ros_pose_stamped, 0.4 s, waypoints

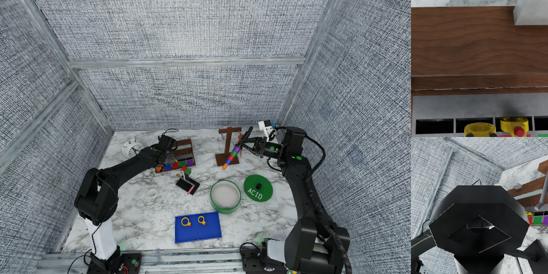R 359 -222 318, 46 88 -14, 35 -32 -88, 20. L 458 143 85, 56 9 -82, 18 -98 2, 12. Camera -61 -66 846, 66 -1 -76, -3 -100 -1
right_pose: {position: {x: 0.3592, y: -0.2218, z: 0.3185}, orientation: {x: -0.754, y: 0.003, z: -0.302, w: 0.583}}
right_gripper: {position: 0.0199}
left_pose: {position: {x: 0.4577, y: 0.1425, z: 0.0845}, orientation: {x: -0.951, y: -0.090, z: -0.297, w: 0.019}}
left_gripper: {position: 0.0123}

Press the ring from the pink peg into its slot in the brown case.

right_pose: {position: {x: 0.3586, y: -0.2214, z: 0.3185}, orientation: {x: -0.754, y: 0.002, z: -0.304, w: 0.582}}
right_gripper: {position: 0.0000}
left_pose: {position: {x: 0.4529, y: 0.1471, z: 0.0781}, orientation: {x: -0.952, y: -0.096, z: -0.288, w: 0.030}}
left_gripper: {position: 0.0000}
